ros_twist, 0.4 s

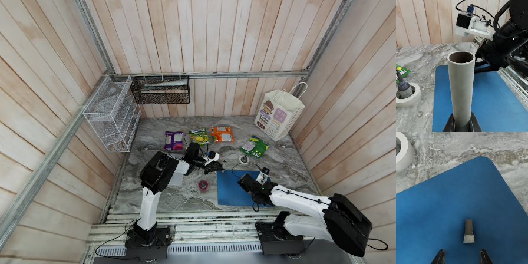R 210 -250 49, 54 -31 -78, -52 -85 -2, 34. L 293 -68 113, -26 -96 -11, -97 26 1, 13. Camera -117 61 905, 64 -1 -76, -3 -100 -2

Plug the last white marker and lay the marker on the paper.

right_twist: {linear: {x: 0.002, y: 0.002, z: 0.001}, angular: {x: 0.00, y: 0.01, z: 0.01}}
right_gripper: {position: 0.032}
left_twist: {linear: {x: 0.000, y: 0.000, z: 0.000}, angular: {x: 0.00, y: 0.00, z: 0.00}}
left_gripper: {position: 0.000}
